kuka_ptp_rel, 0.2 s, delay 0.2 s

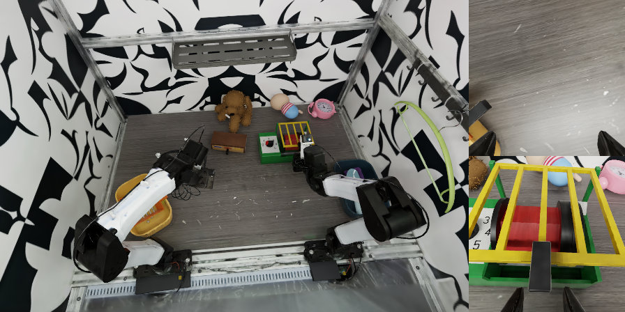R joints 14 79 26 21 12 5, 364 -249 102, 85 -1 -53, 1 -100 4, 32. L joints -38 72 60 -55 -9 -20, 250 163 171, 40 -9 -91, -22 -98 0, 85. Camera -181 50 940, 56 -3 -83, -8 -100 -2

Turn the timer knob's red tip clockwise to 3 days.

R: PTP_REL {A1 4.49, A2 -5.36, A3 1.04, A4 -8.39, A5 2.03, A6 -1.47}
R: GRIP(31.6)
L: GRIP(85.6)
